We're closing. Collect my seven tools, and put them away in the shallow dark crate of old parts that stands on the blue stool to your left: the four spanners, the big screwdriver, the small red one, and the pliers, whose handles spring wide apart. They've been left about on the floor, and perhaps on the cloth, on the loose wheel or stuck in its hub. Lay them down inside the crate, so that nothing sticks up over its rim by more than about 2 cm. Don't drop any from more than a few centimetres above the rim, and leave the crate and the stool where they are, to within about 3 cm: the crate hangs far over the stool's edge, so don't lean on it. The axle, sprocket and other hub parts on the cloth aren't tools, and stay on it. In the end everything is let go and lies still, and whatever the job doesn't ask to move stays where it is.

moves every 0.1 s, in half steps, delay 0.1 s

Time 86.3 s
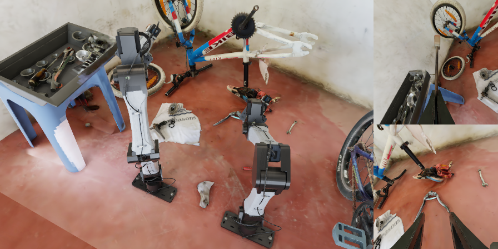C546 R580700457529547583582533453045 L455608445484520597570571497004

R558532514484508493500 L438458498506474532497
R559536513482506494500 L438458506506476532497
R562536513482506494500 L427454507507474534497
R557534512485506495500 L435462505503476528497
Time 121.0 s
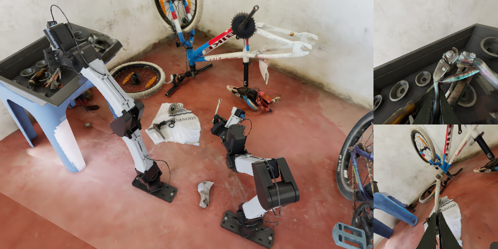C546 R533689442473499596575562521007 L378624456434537566575520563012

R487426475522496510495 L504466476506494510490
R487426475523496511495 L502466477506492510490
R487424475522496510495 L500468477506492510490
R491428477521498511495 L500468477506492510490
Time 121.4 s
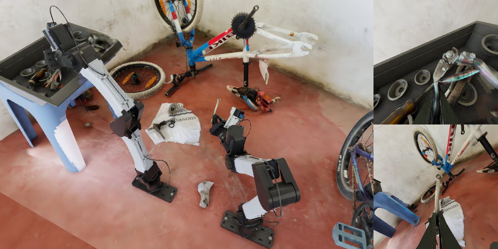C546 R531688442472497596575562523007 L378625456435539566575519563012

R494430478520498509495 L500468477506492510490
R496430479520500509495 L500468477506492510490
R497430480520498509495 L500468477506492510490
R497430480520498509495 L500468477506492510490
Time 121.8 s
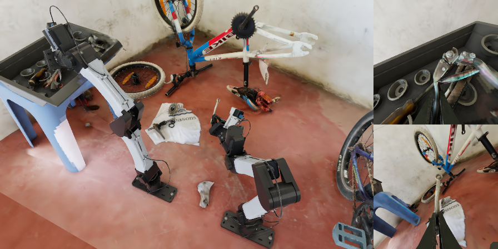C546 R531688441472497596574563524007 L377625456435539566575519563012

R497430480520498509495 L502468477505492509490
R497440483517498508495 L504470479505494509490
R498458489510500505495 L505470481505494509490
R498476497507500503495 L506474482502494508490
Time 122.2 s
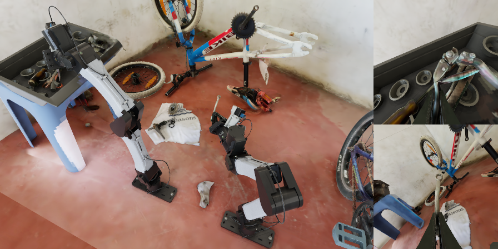C546 R531681439472489595572563529007 L376624455434537565574519565012

R500486500 L511480491501498506490
R499490503 L515482498
R498492501 L517482501
R499492503 L515484502
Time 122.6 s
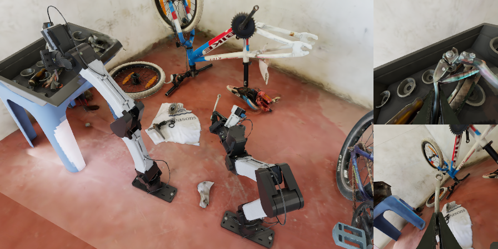C546 R531681439472488595572563529007 L376623453431536563572520567012

R498492501 L511488503
R499492503 L505494504
R499492503 L503498505
R499494503 L502502503
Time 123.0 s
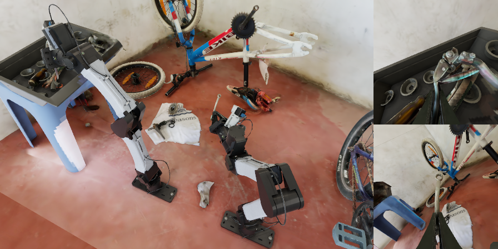C546 R531680439472488595572563529007 L377621453430534563571521567012

L500502504
L500506504
L500504504
L499506506
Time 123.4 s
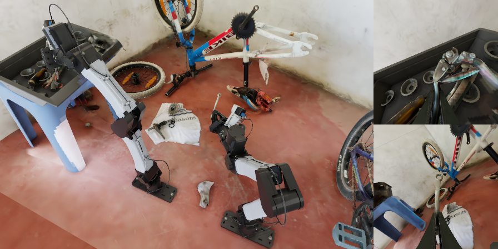C546 R531679439472487595572563530007 L377621453431534564571521567012

L498506504
L498506504
L498506504
L498506504
L497506502
L497506502
L497506502
L497506502499500498534
L497506502499500498534
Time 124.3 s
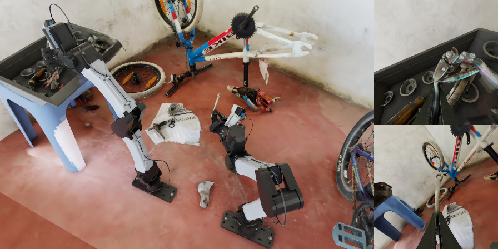C546 R530679439472487595572563530007 L377620453431533564572521566017

L497508499499500498523
L497510499
L497512499
L496512500
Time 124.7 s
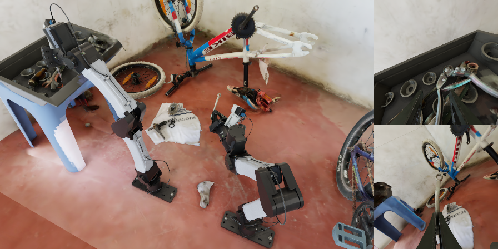C546 R530679439472487595572563530007 L378620453431532565572521566045

L516498483501498497500
L536482466502498499500
L537478468
L551444487518504506500
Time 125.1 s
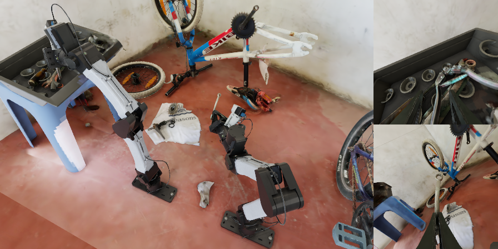C546 R530679439472487595572563530007 L380620452432534565573520566045

L561420504531510509500
L575422510534514505500
L587430515532516502500
L565454510523512500500
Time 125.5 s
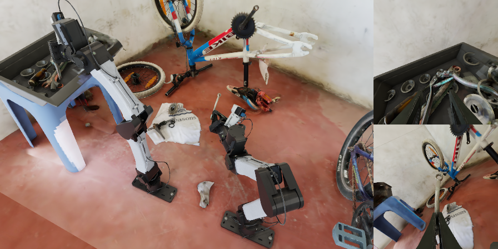C546 R530679439472487595572563530007 L390610452434523571575516564045

L561468512518512496500
L563484515513514490500
L574494520509518488500
L579494517509518488500
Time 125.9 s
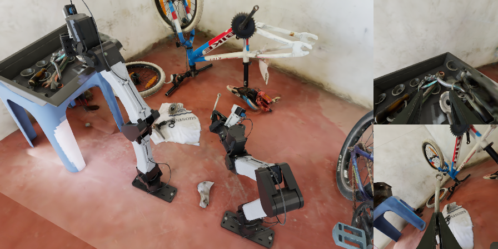C546 R530679439472487595572563530007 L403604455442517580581509558045

L587492508508520490500
L586498503507518489500
L582510504502518487500
L576520509498518485500
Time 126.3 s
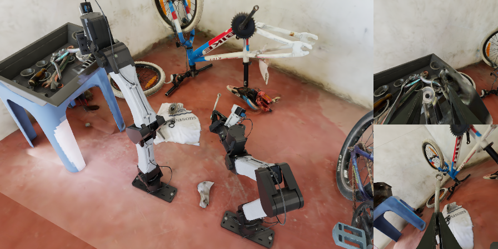C546 R530679439472487595572563530007 L418602455452514587588505548045

L570528511497518483500
L566530509495518484500
L568530503496518486500
L569530502496518486500
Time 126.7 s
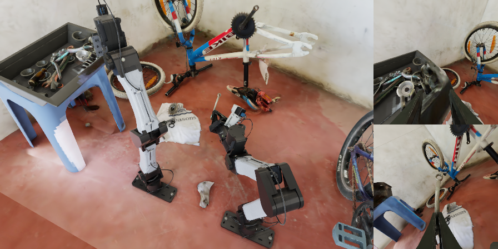C546 R530679439472487595572563530007 L433604456467518593594500534045

L569534502496518486500
L568534503496518486500
L563536503497518488500
L561536504497518488500
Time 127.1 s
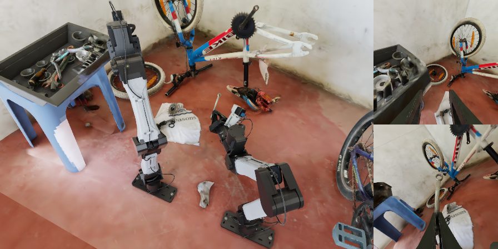C546 R530679439472487595572563530007 L448609456483521596598494519045

L561540504496518486500
L562542506496518486500
L561546507496518486500
L559550508496518486500
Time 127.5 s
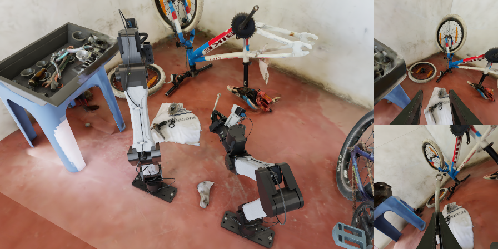C546 R530679439472487595572563530007 L462615455500522598599489503045

L557554509496518486500
L557556509496518486500
L556556508494516487500
L558556507494516487500
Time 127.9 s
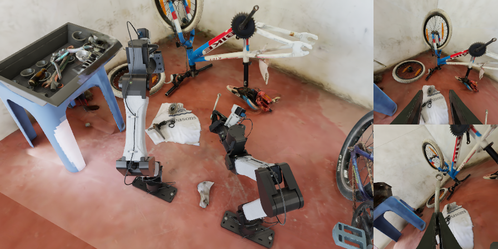C546 R530679439472487595572563530007 L474622453516520597598483487045

L557558509494516487500
L556562510494516487500
L556562508493516488500
L557562505493516488500
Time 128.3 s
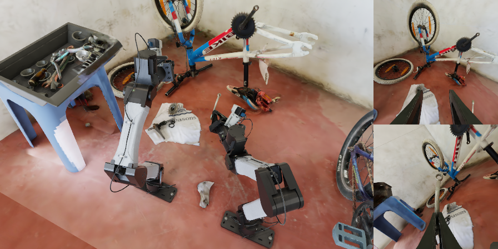C546 R530679439472487595572563530007 L485631453531519593594477473045

L559560504493514488500
L558562502493514488500
L558562502492514491500
L555564501492514491500
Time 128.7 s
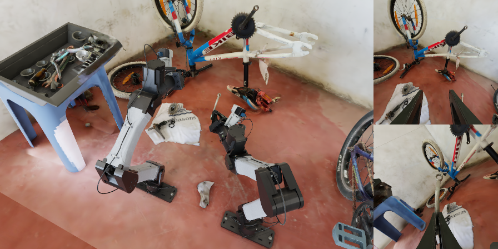C546 R530679439472487595572563530007 L498641452546517587587471460045

L557562500492514491500
L557564498490514492500
L561564496491514494500
L560564494491512494500
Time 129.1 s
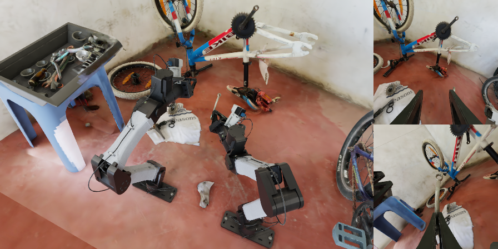C546 R530679439472487595572563530007 L507649450556517581580466451045

L559564492491512494500
L556562491491512494500
L553560491492510495500
L547554492491508496500
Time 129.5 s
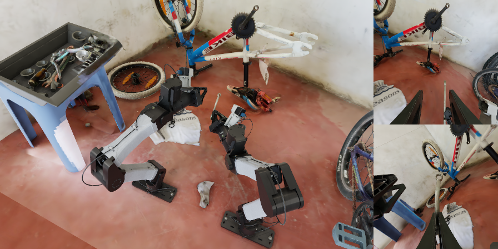C546 R530679439472487595572563530007 L518658447566515574573462443045

L536548494492506498500
L521534504494500499500
L518534503494500499500
L518532503494500499500
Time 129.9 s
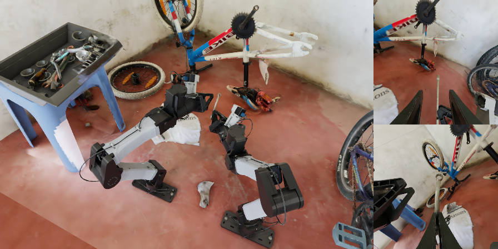C546 R530679439472487595572563530007 L524662445571514569568459439045

L519534500493500500500
L517530501494500501500
L515528505496500500500
L513528506
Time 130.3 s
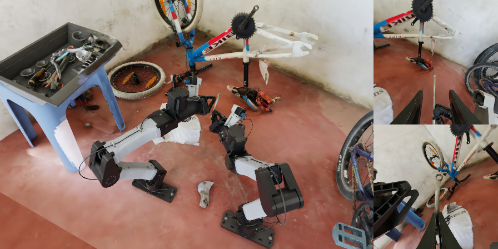C546 R530679439472487595572563530007 L527665443573513567565457437045

L514530503494500501500
L515530502
L510524505
L507520507
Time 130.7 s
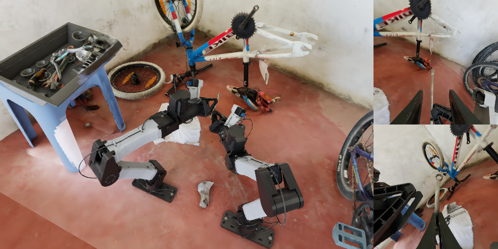C546 R530679439472487595572563530007 L528667442574513566564457436045

L504516510
L504516510
L504516510
L502516511
L501514506
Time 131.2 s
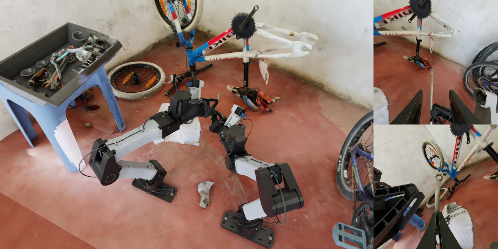C546 R530679439472487595572563530007 L529668443574514566564456437045

L500508504
hold
hold
hold
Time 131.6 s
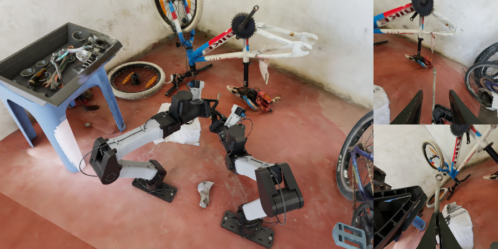C546 R530679439472487595572563530007 L529669443573515567565456438045

hold
L512502512
L520506521
L523510526
L515504517
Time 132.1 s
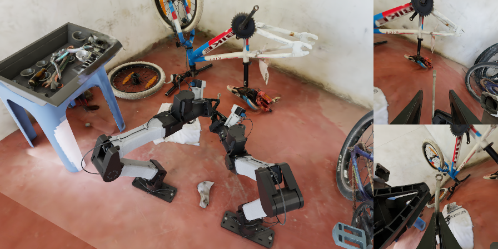C546 R530679439472487595572563530007 L532670446573516567566456439045

L511500514
L508488514
L510490517
L510490517
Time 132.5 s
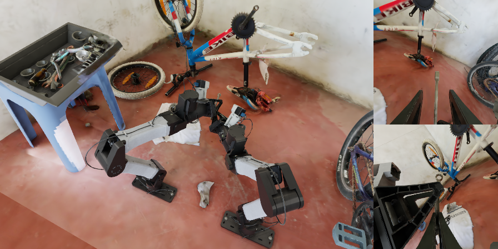C546 R530679439472487595572563530007 L535674448572518567567457440045

L509486515
L509482515504502495500
L508484514
L505484509
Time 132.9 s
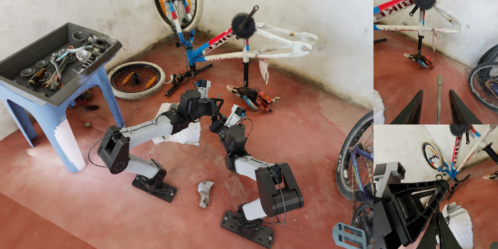C546 R531680439472487595572563529007 L536674450572517567567456440045

L503484505
L502484503
L502484503
L502484503
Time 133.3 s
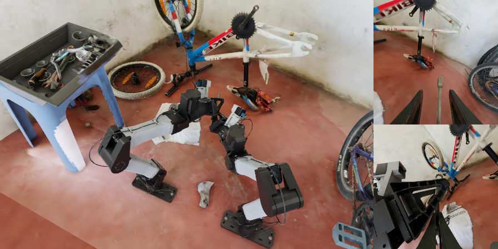C546 R531680439473488595572563529007 L536674451572517567566456440045

L502484503
L501484502
L500484500
L500488500
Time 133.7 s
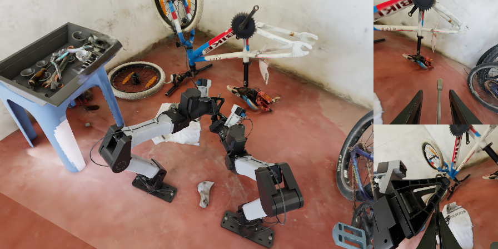C546 R531680439472488595572563529007 L537673451573517566566456439045

L497494499
hold
L497500499501500502460
L499498498501500502460
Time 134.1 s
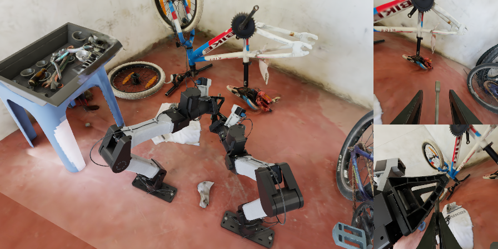C546 R531680439472488595572563529007 L537673451573516566565456439033

L499496498500500500479
L500498500500500500495
L500498500500500500495
L500498500500500500495
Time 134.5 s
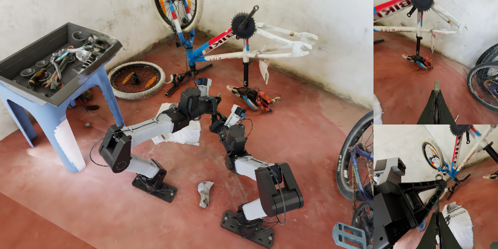C546 R530680439472488595571563529007 L537673451573517566565456438006

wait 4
R502500499500500500540
R502500499500500500540
R499498498500500500524
R492496495 L502516499
R493496497 L502516499
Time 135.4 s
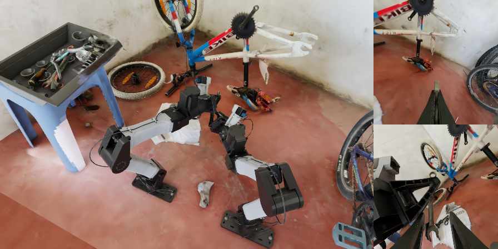C546 R532680440474488596572564528045 L536670451573515567565456438006

R493496497 L502516499
R510496489498502497500 L485512521498492504496
R526496484493506493500 L467510546498482504496
R542492481492510491500 L448498560499474503496
R551492483492514491500 L438482559501472502496
R557494486491518489500 L432460549503472498496
